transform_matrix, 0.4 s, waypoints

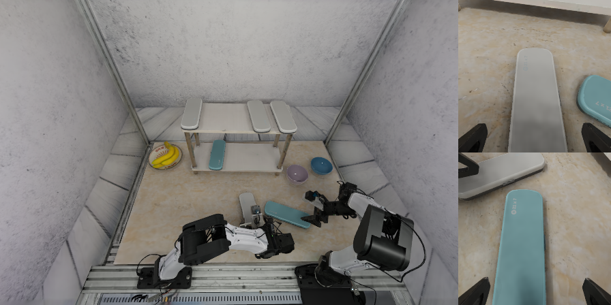R 253 -289 81, 30 65 -70, 93 -37 5, 94. L 209 -50 67, 82 11 -56, 16 -99 4, 93. Camera -126 64 900, 66 -1 -75, 0 -100 1
right matrix: 0.226 0.926 0.301 0.253 0.666 -0.373 0.646 -0.289 0.711 0.054 -0.701 0.081; gripper: 0.094
left matrix: 0.543 0.163 0.824 0.209 0.127 -0.986 0.111 -0.050 0.830 0.044 -0.556 0.067; gripper: 0.093

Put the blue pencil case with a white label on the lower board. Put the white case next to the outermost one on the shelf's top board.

right matrix: 0.247 0.933 0.262 0.236 0.628 -0.360 0.690 -0.280 0.738 -0.006 -0.675 0.070
left matrix: 0.503 0.162 0.849 0.205 0.080 -0.987 0.141 -0.049 0.861 -0.004 -0.509 0.065; gripper: 0.094
